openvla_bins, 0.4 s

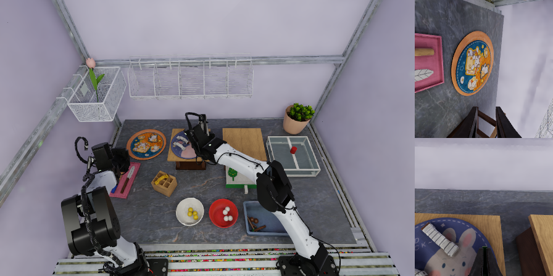R -17 -17 957, 1 -34 94, 100 -3 -3, 5. L -364 68 922, 0 -29 96, -3 -96 -29, 22. Camera 887, -1 -64 -77

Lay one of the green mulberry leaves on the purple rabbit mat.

128 133 134 128 128 128 0 128 128 128 128 128 128 62
